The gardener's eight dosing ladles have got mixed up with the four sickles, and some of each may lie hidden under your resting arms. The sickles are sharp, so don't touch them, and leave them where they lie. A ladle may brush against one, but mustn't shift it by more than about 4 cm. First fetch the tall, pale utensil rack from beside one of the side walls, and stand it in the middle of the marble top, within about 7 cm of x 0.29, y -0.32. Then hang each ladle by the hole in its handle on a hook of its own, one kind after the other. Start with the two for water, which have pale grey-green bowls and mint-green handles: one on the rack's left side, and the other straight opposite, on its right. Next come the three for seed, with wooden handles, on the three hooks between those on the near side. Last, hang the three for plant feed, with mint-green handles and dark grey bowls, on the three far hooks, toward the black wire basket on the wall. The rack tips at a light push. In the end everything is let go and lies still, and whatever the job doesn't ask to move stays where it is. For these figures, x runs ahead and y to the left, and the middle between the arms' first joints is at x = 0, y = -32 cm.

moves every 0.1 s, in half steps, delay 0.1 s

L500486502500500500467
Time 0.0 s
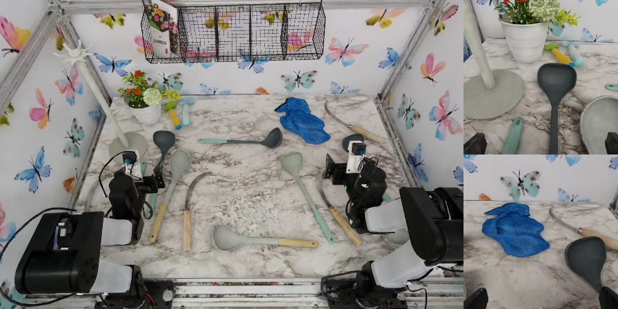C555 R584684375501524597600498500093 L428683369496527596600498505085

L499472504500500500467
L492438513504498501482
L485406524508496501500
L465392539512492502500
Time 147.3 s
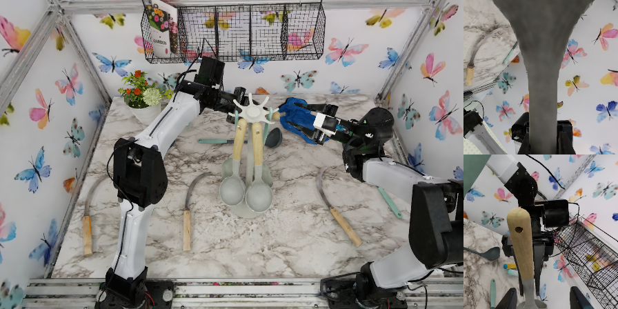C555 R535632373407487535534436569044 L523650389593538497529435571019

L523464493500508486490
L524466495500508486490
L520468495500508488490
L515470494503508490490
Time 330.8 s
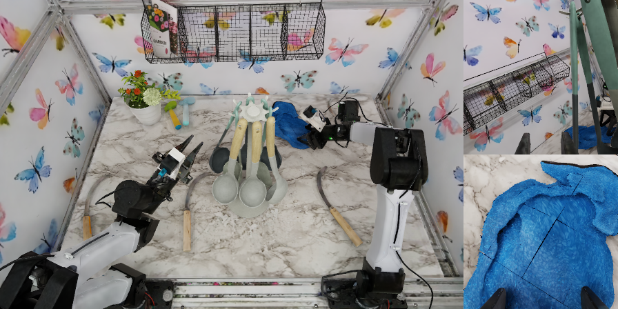C555 R562706415438562548558494581062 L477632353561467572578538451022

R501516490494504499500
R507516493494504499500
R514516496494506499500
R525516503494506499500
R538516509494508499500
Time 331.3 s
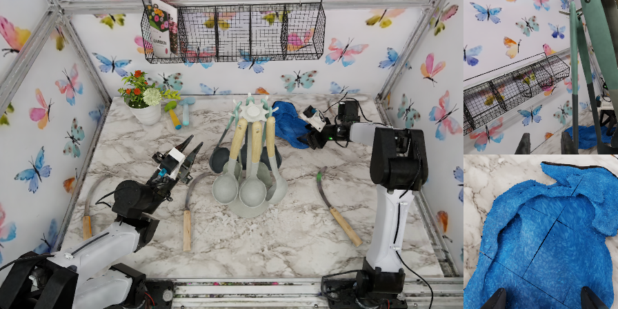C555 R562706415439562549558494581062 L477632353561467572578538451022

R544516514494508499500
R550518513494508499500
R546518510492506499500
R537520505492504499500
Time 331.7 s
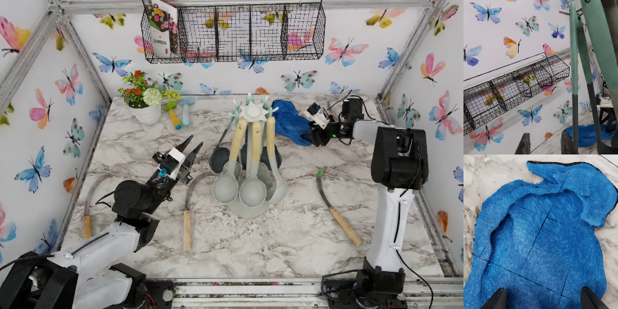C555 R568706419440562551561494579062 L477632353561467572578538451022

R528520500492502499500
R524520497492502501500
R522520497492502501500
R524518499492504501500
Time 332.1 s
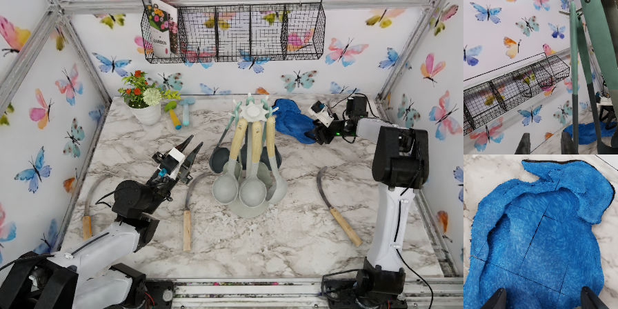C555 R570706420440562551561494579062 L477632353561467572578538451022

R526518498494504501500
R524518497494504501500
R518518496494502501500
R513518494492502499500
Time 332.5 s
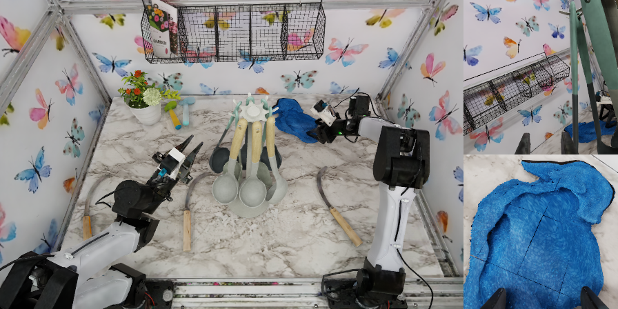C555 R572706421441562552562494578062 L477632353561467572578538451022

R509518493492502499500
R509518493494502501500
R509518493494502501500
R509518493494502501500
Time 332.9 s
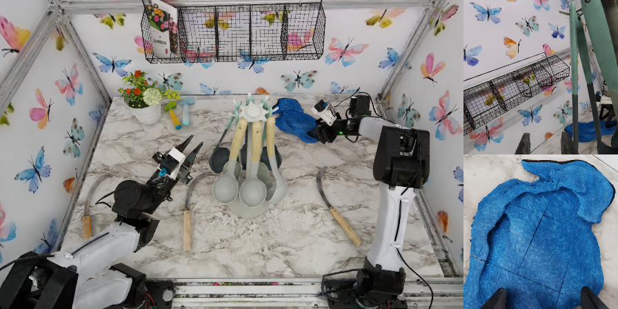C555 R572706421441562551562494578062 L477632353561467572578538451022

R507516493494502499500
R507516493
R505514495
R505512495
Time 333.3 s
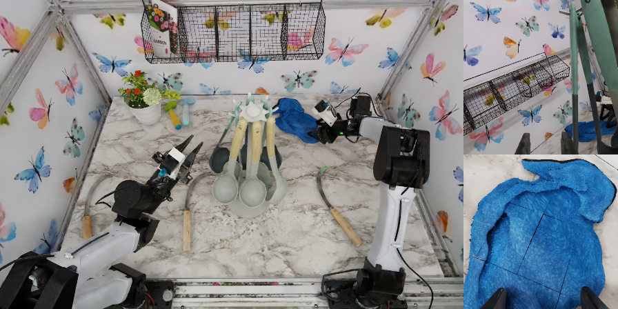C555 R573707421440562551562495578062 L477632353561467572578538451022

R504510497
R504510497
R504510497
R504508497
R503508495
R503508495
R501508496
R502508498
R502506498
R502506498
R502506498
R502506498
R502506498
R502506498
R502506498
R504504497498502502500
R506506497496502503500
R512506498496508503500
R520504499496514503500
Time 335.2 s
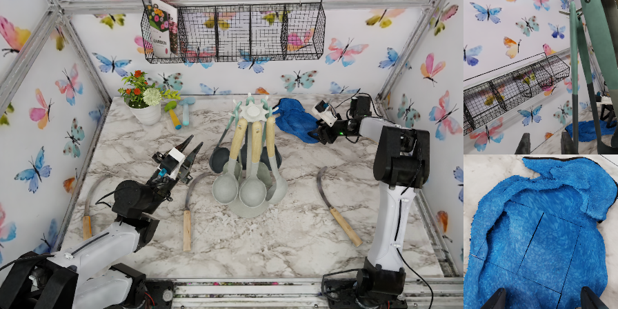C555 R573707421441563551562496578062 L477632353561467572578538451022

R526504500496520503500
R533504502496524501500
R534504501496526501500
R536504501496526499500
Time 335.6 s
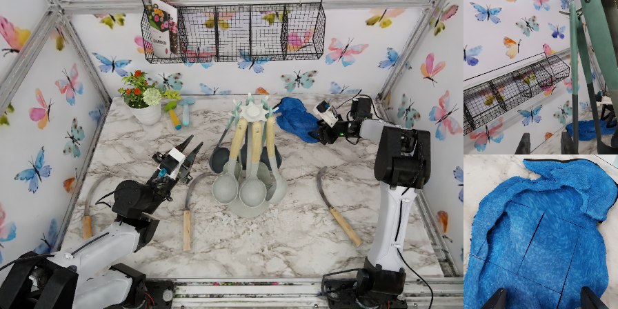C555 R574707421441561554566497575062 L477632353561467572578538451022

R534504501495522497500
R530504500493518495500
R528498498493516495506
R526492497493514495506
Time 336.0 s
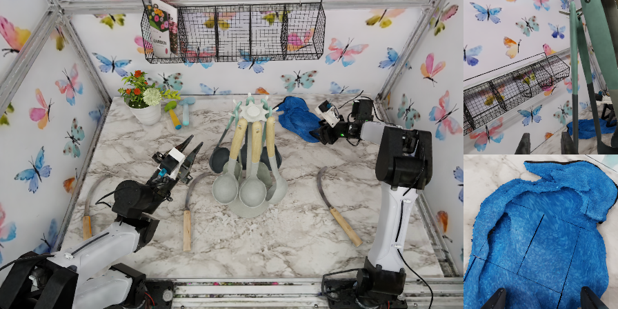C555 R575707422443560556569497573063 L477632353561467572578538451022

R524480497493512495500
R520468495495510495500
R518452496495508495500
R514436496497508496500
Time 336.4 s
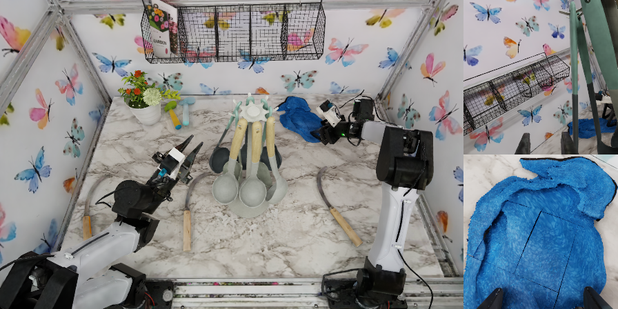C555 R578707421447564556572498570066 L477632353561467572578538451022

R510424499
R505412503
R497412508508500503500
R494414515513498504500
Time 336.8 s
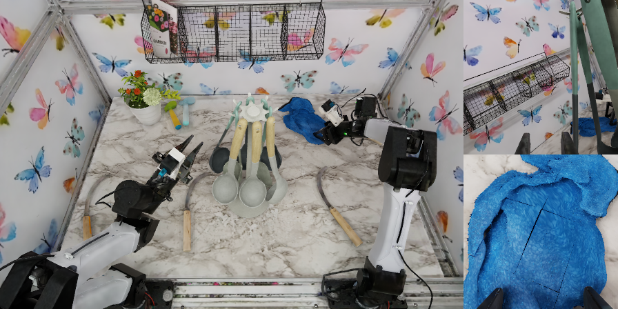C555 R580707419451569554574500567066 L477632353561467572578538451022

R490416517517496506500
R491414519519496506500
R489414520519496506500
R489414522519496506500
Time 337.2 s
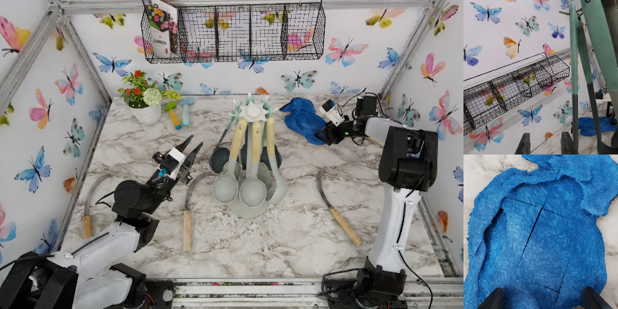C555 R580706418451570552574502567067 L477632353561467572578538451022

R489418522519496506500
R489426524521496505500
R489440520519496506500
R488462514513496504500
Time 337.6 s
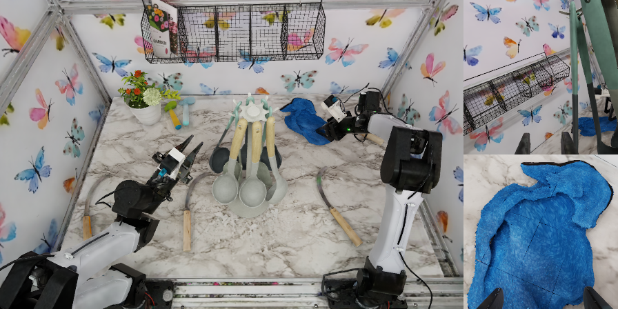C555 R580699420451567556574498567067 L477632353561467572578538451022

R491486509507498505500
R495500505
R498504502
R498508500
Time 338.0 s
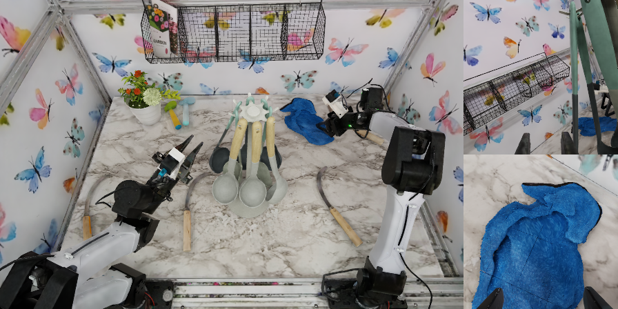C555 R580696421449564558574498567067 L477632353561467572578538451022

R500510498
R500510498
R502510498
R502510498
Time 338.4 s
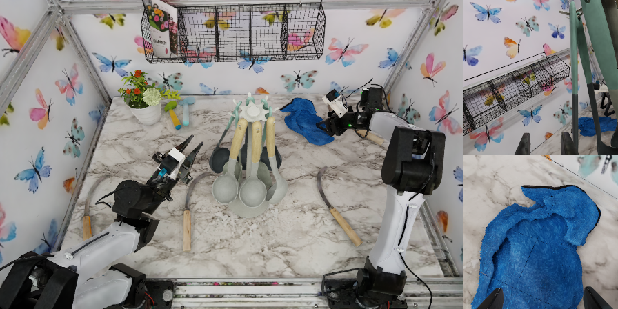C555 R580696422449563558574498567067 L477632353561467572578538451022

R501510496
R499510496
R499510496
R500510498
R500510498
R500510498
R500510498
R494516501
R487524506496500501500
R483540508494500503500
R477552511495500505500
R478546513
R482534515
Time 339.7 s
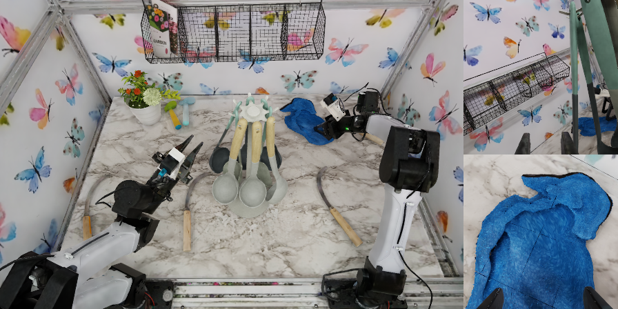C555 R578704421448565555574502567067 L477632353561467572578538451022

R488522514
R489518512
R489520508
R488522504
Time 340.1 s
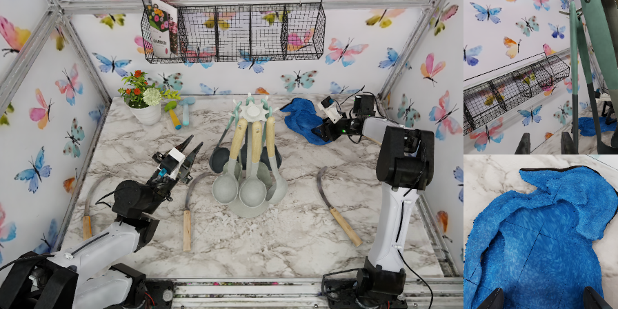C555 R578706423448564557574501567067 L477632353561467572578538451022

R488518502
R488518500
R486518498
R484518498496496501500
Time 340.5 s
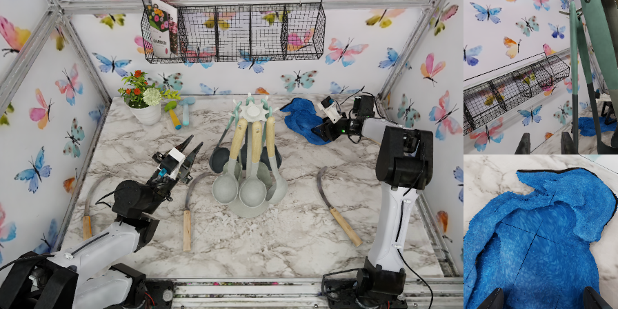C555 R578706424448563558574500567067 L477632353561467572578538451022

R478518499496494501500
R472516502496492501500
R468516502496492501500
R466516503496490499500
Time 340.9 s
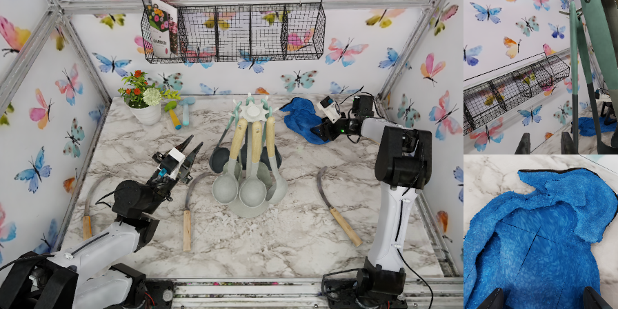C555 R576706425447563557573500568067 L477632353561467572578538451022

R470516500496490499500
R473516498496492499500
R479516495496492499500
R483516494496494499500
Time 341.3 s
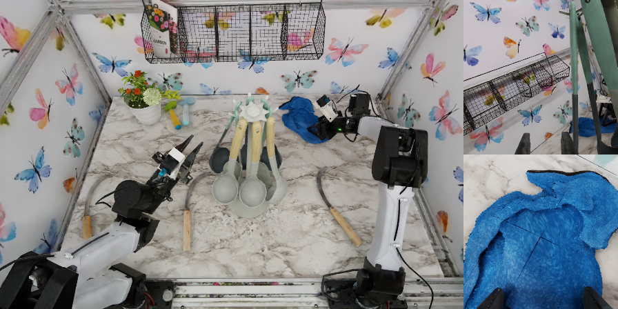C555 R574706425446563556572500569067 L477632353561467572578538451022

R483514494496494501500
R483514494496494501500
R485514494496494501500
R485514494
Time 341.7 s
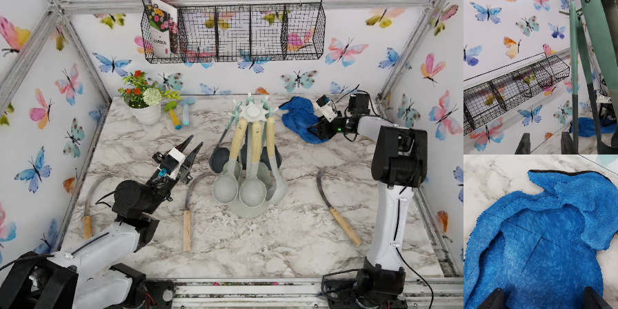C555 R573706425445563555571501570067 L477632353561467572578538451022

R489514493
R493514493
R497512494
R499512494
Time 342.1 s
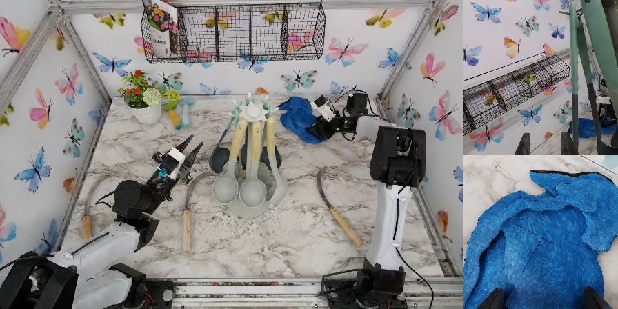C555 R572707425444563554570501571067 L477632353561467572578538451022

R501510494
R501510496
R501508496
R501508496
R501508496
R501508496
R501508496
R502508498
R499508496
R502508498
R502506498
R502506498
R502506498
R502506498
R502506498
R500506498498496498500
R502504498498492498500
R502498498498492498500
R501492496
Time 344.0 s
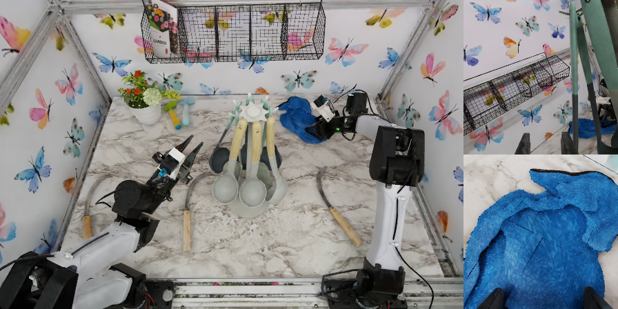C555 R572707426443563553568500573067 L477632353561467572578538451022

R503484495
R503474495
R504460497
R504446497
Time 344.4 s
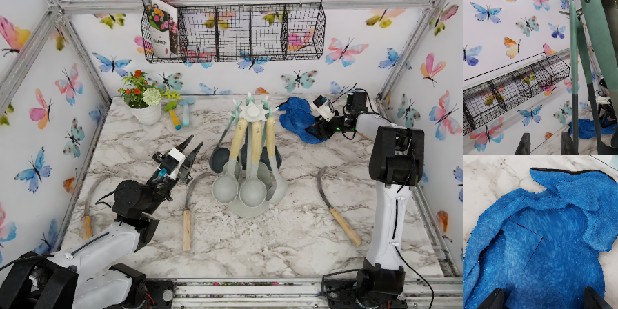C555 R572706425443565550567502574067 L477632353561467572578538451022

R505432495
R507416493
R512396484508508501500
R517378477512516502500
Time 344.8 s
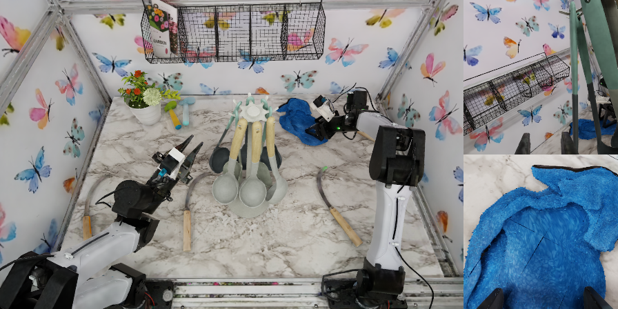C555 R571706420443568546567507574067 L477632353561467572578538451022

R526356470519530504500
R527362494525528503500
R535344503534536501500
R532360528538528501500
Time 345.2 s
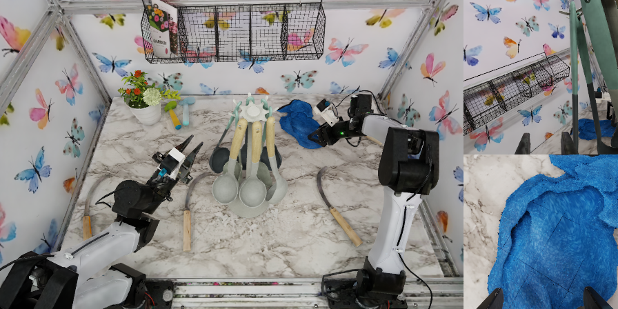C555 R573699411448570549575511565067 L477632353561467572578538451022

R537356503534534501500
R542342496538540501500
R538354499536532501500
R539348505538532501500
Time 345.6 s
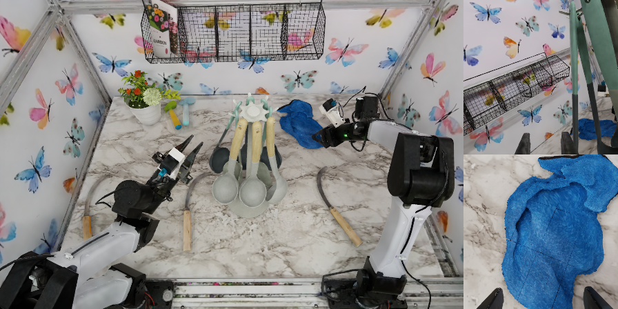C555 R575692404456570556584509554067 L477632353561467572578538451022

R541352507540530501500
R539370493534528501500
R538370495534526501500
R532378514536520501500
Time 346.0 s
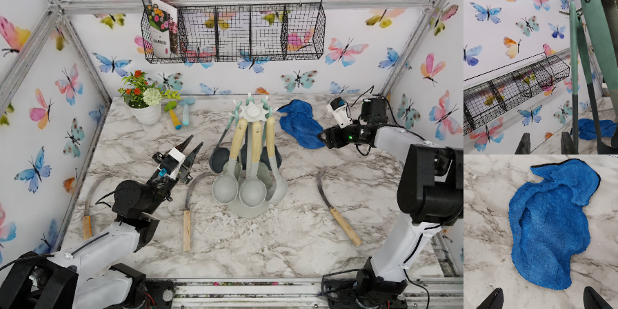C555 R577686399461569561588508547067 L477632353561467572578538451022

R527392523534514501500
R522404529532510500500
R520408528532508500500
R520408528532506500500
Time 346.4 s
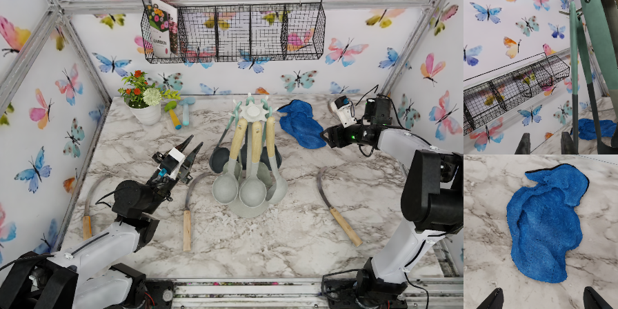C555 R578684399463569563590508543067 L477632353561467572578538451022

R518406528532506500500
R516412526532504500500
R509426523526502498500
R502452518518500500500
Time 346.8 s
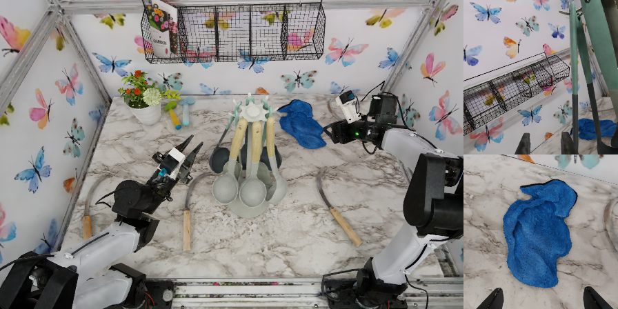C555 R581674401466561572591502541067 L477632353561467572578538451022

R499480510508500501500
R499494506
R498498502
hold
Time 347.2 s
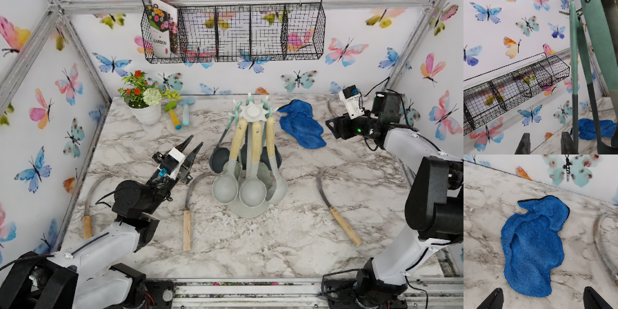C555 R581673402466559573591501541067 L477632353561467572578538451022

hold
hold
R494512497494504499482
R487524494487508496482
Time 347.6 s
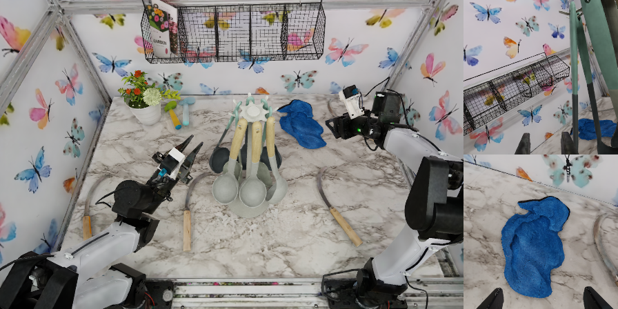C555 R581673402466559573591502541055 L477632353561467572578538451022

R484544488477516493489
R477562481468522490500
R477582479460528489500
R483598476456534486500
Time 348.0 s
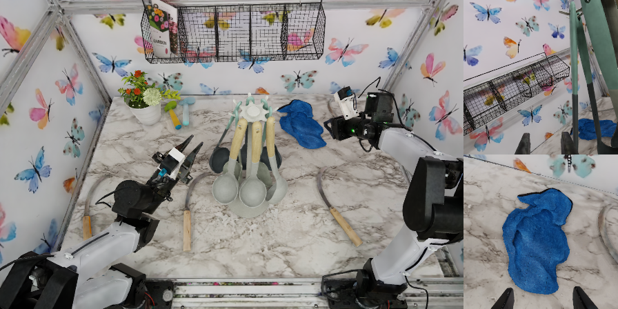C555 R576678401473567569594503534049 L477632353561467572578538451022

R491612477451538484500
R497618476449540483500
R503620477453536484500
R507618477458534486500
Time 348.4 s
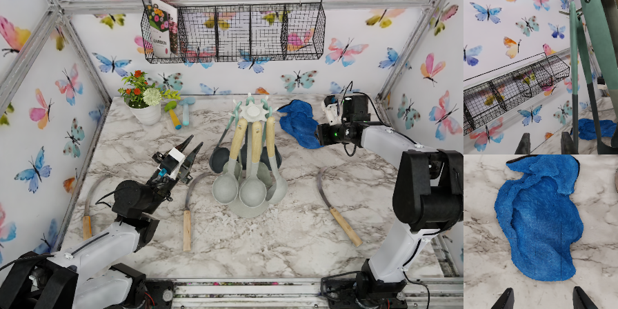C555 R572690399484580558598504521049 L477632353561467572578538451022

R511590478468524488500
R509580481478516489500
R508570485489510491500
R505566489493506491500
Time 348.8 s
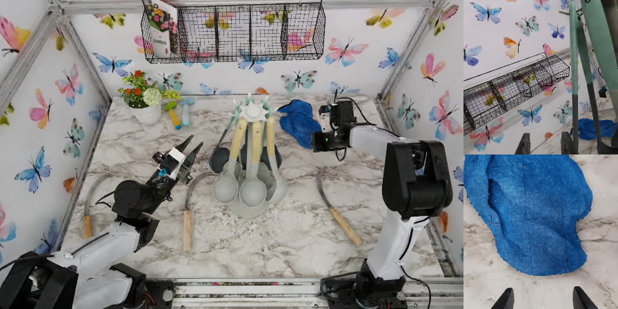C555 R573700398491585551599504512049 L477632353561467572578538451022

R502572486491504493500
R502566484489502493500
R502558484491502493500
R503546490491502493500
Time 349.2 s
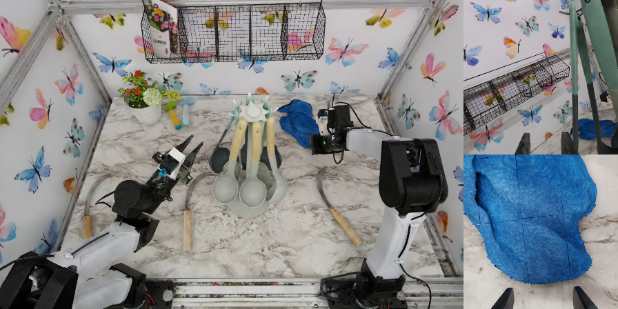C555 R573705398492586551599503511049 L477632353561467572578538451022

R501542494491502493500
R506540501491498493500
R510534511491494493500
R517524518493488493500
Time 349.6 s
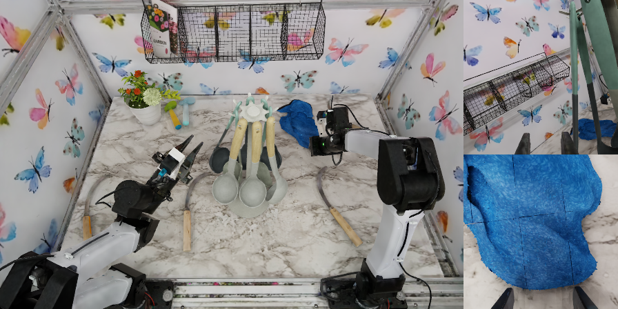C555 R573707399492586550599503511049 L477632353561467572578538451022

R524522515493482493500
R527526508491478493500
R527532504489476493500
R520536501489476493500
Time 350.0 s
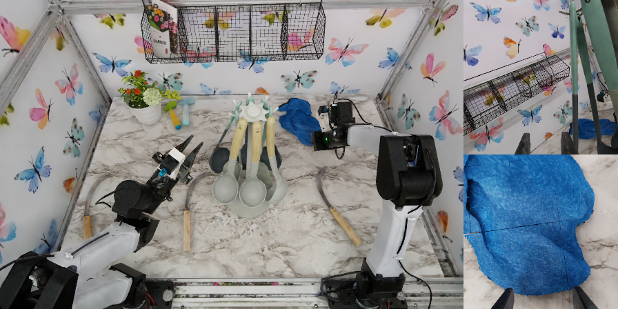C555 R577706405489585552598502518049 L477632353561467572578538451022

R512536498487476496500
R509534495487480496500
R507532493487482496500
R502534488489486495500
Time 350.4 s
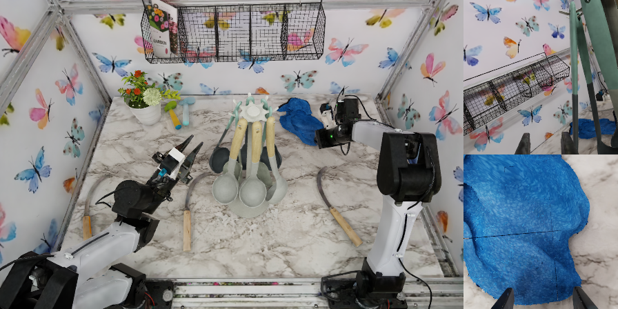C555 R579706407486585551597501525049 L477632353561467572578538451022

R500534484489490495500
R499534478488492498500
R501534476488494498500
R504532469488496498500
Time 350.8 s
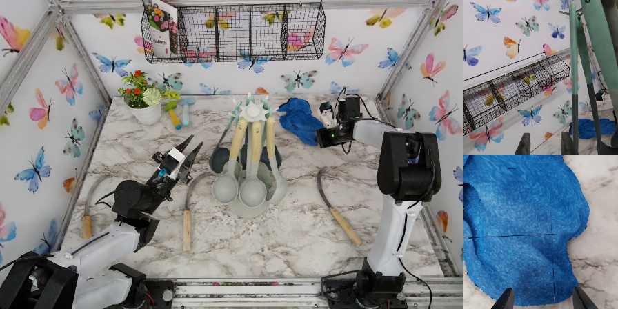C555 R579706407485585551596501528049 L477632353561467572578538451022

R506530467488496498500
R505518463492496499500
R503504463498496500500
R501476464508498501500
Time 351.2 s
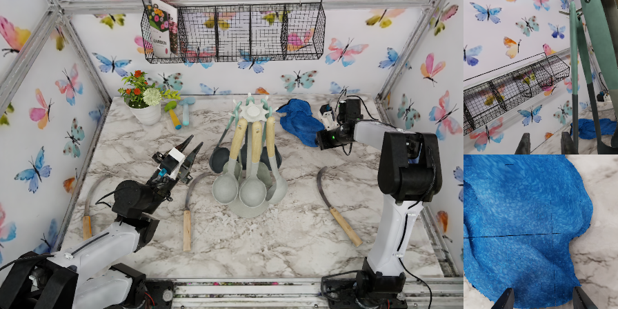C555 R579708405484586549596502528049 L477632353561467572578538451022

R500446470516498502500
R497416474527498504500
R497402478531498508500
R497398474529500508500
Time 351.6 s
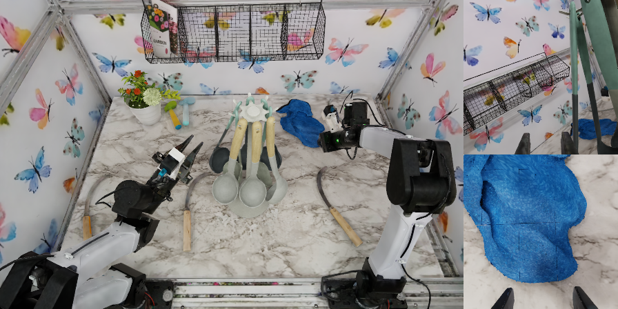C555 R579697400482579558596501529049 L477632353561467572578538451022

R497402474523500507500
R494416473513500504500
R494430473
R496456468
